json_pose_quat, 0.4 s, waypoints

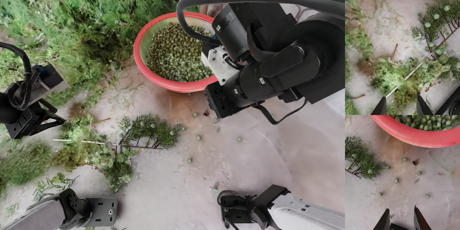R 236 -116 231, 28 11 -95, 41 -91 2, 28. L 224 274 190, 25 -31 -92, -76 -65 2, 34. Camera 57 -3 571, 40 -2 -92, -2 -100 2
{"right": {"position": [0.236, -0.116, 0.231], "rotation": [0.022, -0.966, -0.211, -0.149], "gripper": 0.028}, "left": {"position": [0.224, 0.274, 0.190], "rotation": [0.093, 0.889, -0.410, 0.181], "gripper": 0.034}}

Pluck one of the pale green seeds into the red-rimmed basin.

{"right": {"position": [0.223, -0.035, 0.141], "rotation": [0.024, -0.943, -0.320, -0.091], "gripper": 0.027}, "left": {"position": [0.209, 0.262, 0.119], "rotation": [0.147, 0.741, -0.635, 0.160]}}
